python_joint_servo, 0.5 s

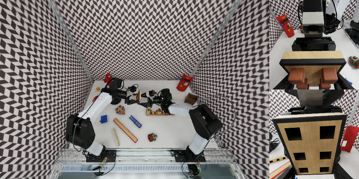R joints 27 106 55 51 -62 -7, 331 33 211, 2 100 0, 99 -2 12, 63. L joints -18 95 78 -35 62 56, 327 47 245, 1 -93 -37, -99 4 -12, 64. Camera -44 66 797, 63 1 -78, 0 -100 -1
right.servo_j([0.467, 1.856, 0.964, 0.887, -1.078, -0.129])
right.gripper.move(0.063)
left.servo_j([-0.317, 1.651, 1.370, -0.609, 1.076, 0.972])
left.gripper.move(0.064)

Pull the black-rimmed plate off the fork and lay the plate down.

right.servo_j([0.467, 1.856, 0.964, 0.893, -1.078, -0.128])
right.gripper.move(0.085)
left.servo_j([-0.316, 1.648, 1.367, -0.599, 1.083, 0.963])
left.gripper.move(0.023)
